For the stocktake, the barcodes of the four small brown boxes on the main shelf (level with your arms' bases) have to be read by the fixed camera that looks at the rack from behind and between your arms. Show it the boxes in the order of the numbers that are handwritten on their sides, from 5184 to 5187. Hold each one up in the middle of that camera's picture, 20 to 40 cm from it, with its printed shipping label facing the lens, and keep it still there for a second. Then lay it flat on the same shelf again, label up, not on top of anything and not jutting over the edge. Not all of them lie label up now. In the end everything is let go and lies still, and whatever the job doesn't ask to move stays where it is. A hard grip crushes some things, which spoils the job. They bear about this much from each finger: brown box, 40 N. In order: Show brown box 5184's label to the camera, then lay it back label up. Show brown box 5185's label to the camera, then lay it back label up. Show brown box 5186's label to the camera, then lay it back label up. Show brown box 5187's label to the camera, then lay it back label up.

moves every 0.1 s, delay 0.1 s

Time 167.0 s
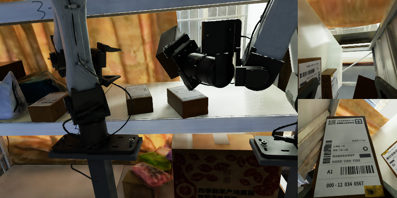C521 R512531393458500591561574529083 L464543440573518566524403500091

R496501456522489452500 L462544506500491519500
R497502457524488454500 L472535504499495515500
R497503457525488455500 L478527503499497511500
R498505457527488456500 L487516502501499508500
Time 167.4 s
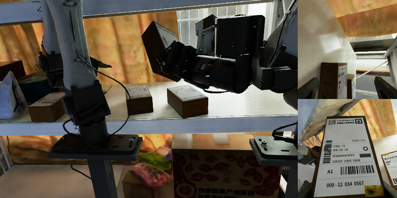C521 R509530377442501582577532554083 L456554440565530570534406508091

R499503458529487458500 L493509502502500505500
R500505459531487459500 L497504501501501503500
R501505460532486461500 L498503501
R501506460534486462500 L498503501
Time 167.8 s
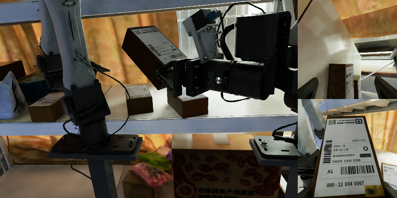C521 R507530363430502571571489570083 L455555440564532570538408507091

R502506461535486464500 L498502502
R503507461536485467500 L498502501
R503506462536485469500
R503507464536485472500
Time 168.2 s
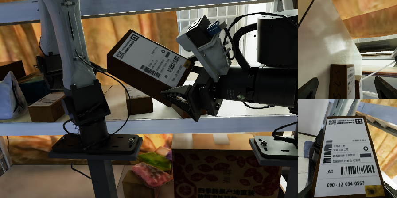C521 R507533347417506555539437567083 L454556441564532570539408507091

R503505465535485475500
R503504469530487480500
R502501473525489484500
R501497480517492490500
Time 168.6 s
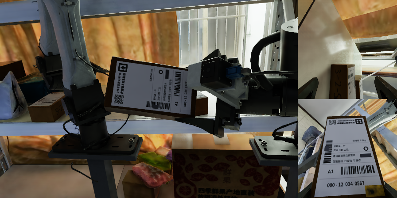C521 R509537338411511544513413548083 L454556441564532570539408507091

R500494484512494494500
R499492490505497498500
R499492494
R499492496
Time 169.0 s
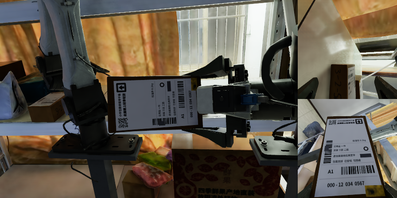C521 R509537335409513540503407538083 L454556441564532570538408507091

R498492496498501503500
R498492497498501503500
R498493497
R499495498
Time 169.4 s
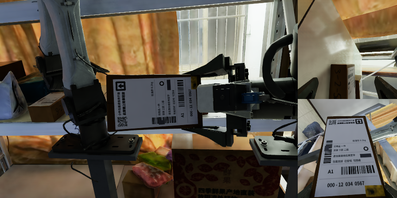C521 R509536334409512540505408539083 L454556441564532570538408507091

R499496499
R500498500
hold
hold
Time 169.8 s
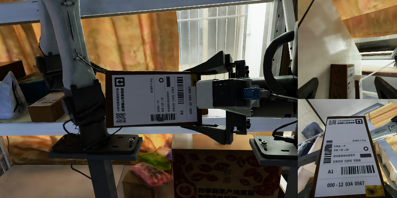C521 R509535334409511540506408539083 L454556441564532570538408507091

hold
hold
hold
hold
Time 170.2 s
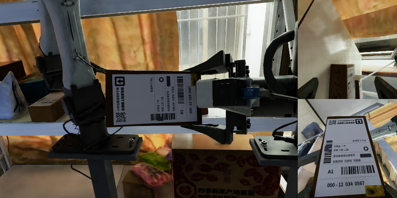C521 R509535334409511540506408539083 L454556441564532570538408507091

hold
hold
hold
hold
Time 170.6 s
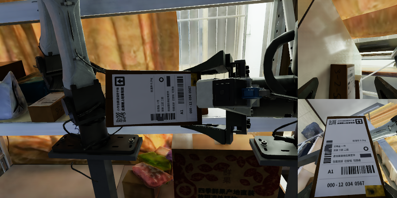C521 R509535334409511540506408539083 L454556441564532570538408507091

hold
hold
hold
hold
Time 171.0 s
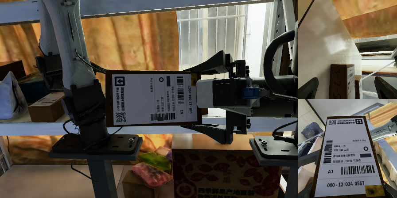C521 R509535334409511540506408539083 L454556441564532570538408507091

hold
hold
R503499511495506504500
R506497523490513508500
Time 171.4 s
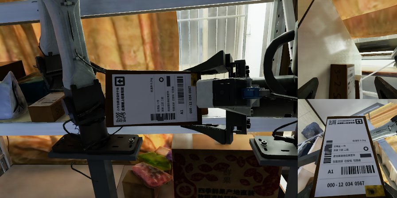C521 R509535334409511540507409540083 L454556441564532570538408507091

R512497542484522513500
R518497556480529517500
R524502568479533519500
R528508573479535520500
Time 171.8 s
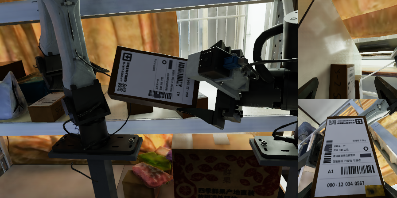C521 R512531351423507564538424553083 L454556441564532570538408507091

R532513574480535519500
R534516571481533518500
R538516567482532520500
R538518562482530521500
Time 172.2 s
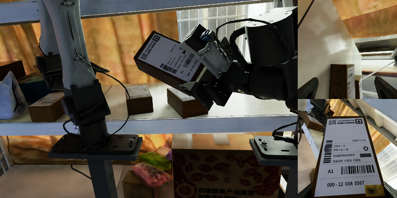C521 R524533376455509589572445542083 L454556441564532570538408507091

R541520557483528520500
R542521553483526520500
R543520547483525522500
R542520543482525523500
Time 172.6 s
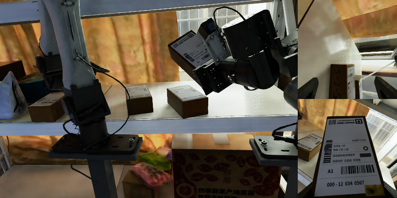C521 R541539395488519597592465518083 L454556441564532570538408507091

R541522538481524525500
R540526535480524527500
R537542527477523526500
R533555519474521525500
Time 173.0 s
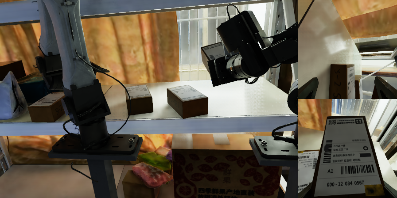C521 R558548407514540591599488490083 L454556441564532570538408507091

R523559510477515521500
R515556504482511516500
R505542500490505510500
R505535496494502503500
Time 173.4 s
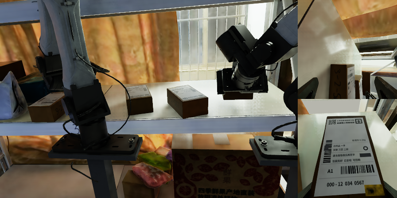C521 R562562411518556581598500479083 L454556441564532570538408507091

R507528493496501500500
R509525491495501498500
R509519491495501498500
R509515491496501498500
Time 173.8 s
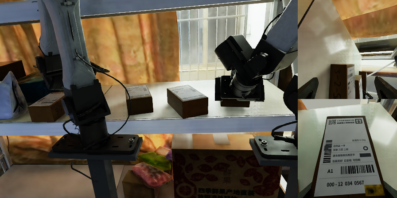C521 R561567411516556581598502479083 L454556441564532570538408507091

R509512492496501498500
R509512491496501497500
R509511492496501497500
R509511491496501497500
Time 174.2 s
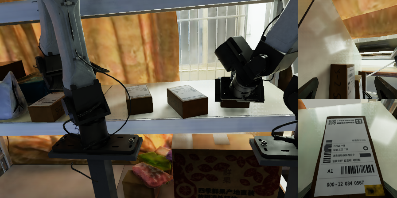C521 R562568411517557581598501479083 L454556441564532570538408507091

R508508493497501498500
R505505496
R503503498
R501503498
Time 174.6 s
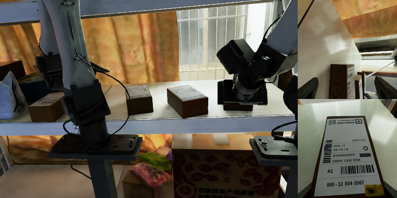C521 R563569410518558579597500477083 L454556441564532570538408507091

R501502498
R500502498
R500502499
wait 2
R500501499500499499514
R500501499500499500509
